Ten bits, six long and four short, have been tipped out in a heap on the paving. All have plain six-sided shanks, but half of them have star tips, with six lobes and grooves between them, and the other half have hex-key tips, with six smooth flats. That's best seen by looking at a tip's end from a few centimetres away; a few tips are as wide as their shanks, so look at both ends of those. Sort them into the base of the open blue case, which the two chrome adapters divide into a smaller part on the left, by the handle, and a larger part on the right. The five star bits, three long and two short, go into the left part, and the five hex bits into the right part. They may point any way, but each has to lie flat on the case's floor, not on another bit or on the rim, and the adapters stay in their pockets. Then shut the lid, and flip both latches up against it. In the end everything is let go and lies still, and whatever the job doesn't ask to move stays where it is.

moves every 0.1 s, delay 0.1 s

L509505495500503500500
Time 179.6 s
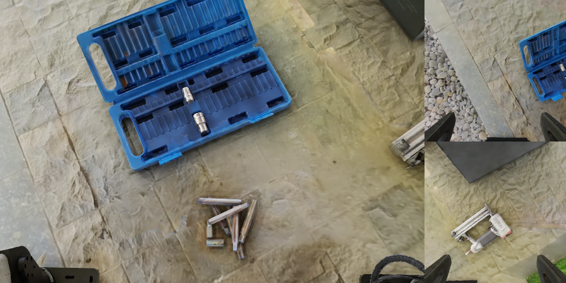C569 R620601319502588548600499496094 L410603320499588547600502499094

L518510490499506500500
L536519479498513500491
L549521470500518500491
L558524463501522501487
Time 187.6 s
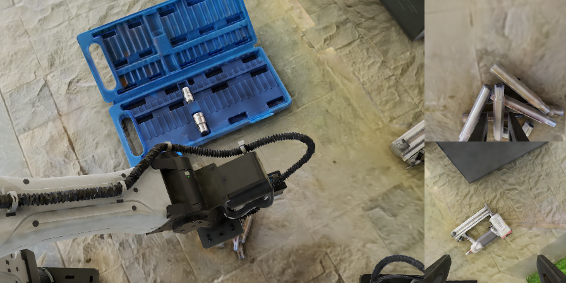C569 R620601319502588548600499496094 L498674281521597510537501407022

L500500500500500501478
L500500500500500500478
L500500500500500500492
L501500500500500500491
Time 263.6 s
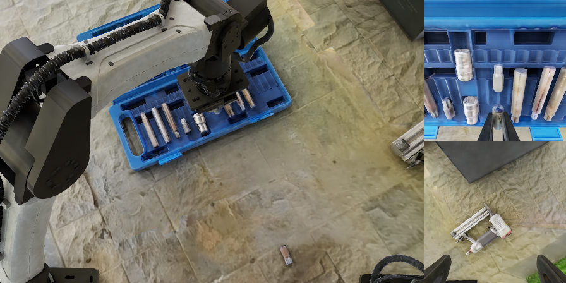C569 R620601319502588548600499496094 L494669328499600500591501541010

L502503496
L501502497
hold
hold
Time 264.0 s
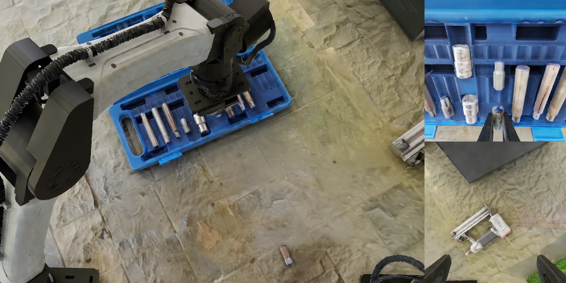C569 R620601319502588548600499496094 L494669327499600499591501541010

hold
L500505500
L500509500
L500508500
L500505501
L501501501501501500514
L501499501501501500507
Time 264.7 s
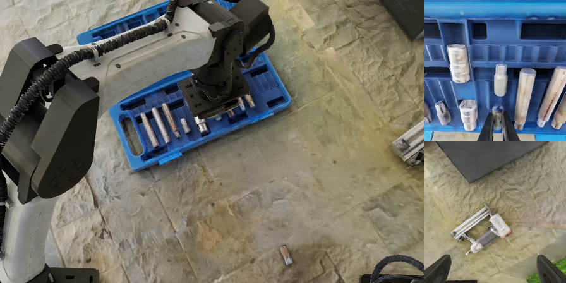C569 R620601319502588548600499496094 L494672327499600499591502541011

L500499501500501500505
hold
hold
hold
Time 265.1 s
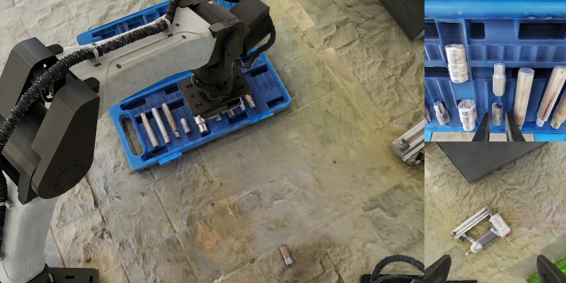C569 R620601319502588548600499496094 L494671327499600499591501541017

hold
L500488501
L500477501
L505460491
L508449480
L516458455499502501500
L524467436
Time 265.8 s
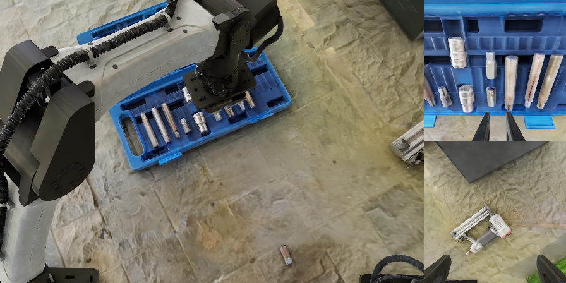C569 R620601319502588548600499496094 L498664324498600499592502539017

L528474426501501500507
L528480425501499500507
L527483430501497499507
L526485434502496499500
